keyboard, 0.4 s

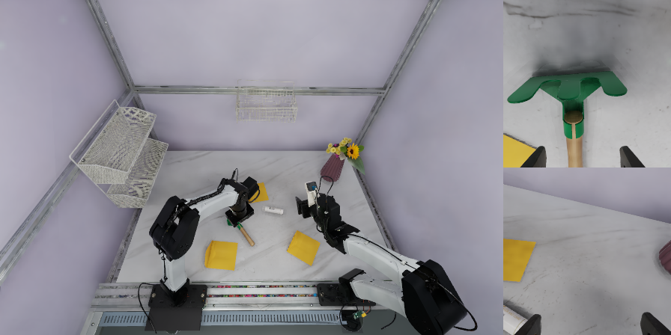R 240 734 466, -17 42 89, 96 -14 24, 74. L -35 825 398, 4 100 3, 80 -4 60, 54. Camera 882, 1 76 65, 100 -1 0

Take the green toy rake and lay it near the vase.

R> x1 L> f13 s1
